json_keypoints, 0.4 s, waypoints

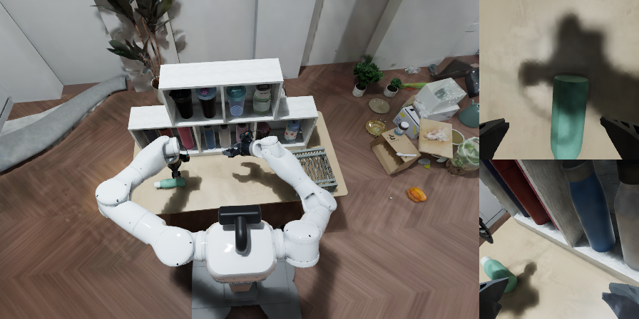R 517 35 232, 38 74 -56, 65 -64 -40, 78. L 457 309 145, 9 3 -100, -98 -17 -9, 71. Camera -185 7 1361, 50 -2 -87, -3 -100 0
{"right": {"points": [471.3, -53.1, 298.9, 484.7, 66.9, 251.5, 548.9, 3.7, 211.9]}, "left": {"points": [445.8, 305.8, 264.7, 412.1, 301.2, 141.0, 501.2, 316.9, 149.5]}}

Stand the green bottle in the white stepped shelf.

{"right": {"points": [463.2, -32.4, 299.6, 470.4, 87.6, 250.9, 535.2, 26.0, 208.9]}, "left": {"points": [448.2, 320.5, 244.5, 402.2, 327.1, 125.1, 491.6, 339.0, 125.3]}}
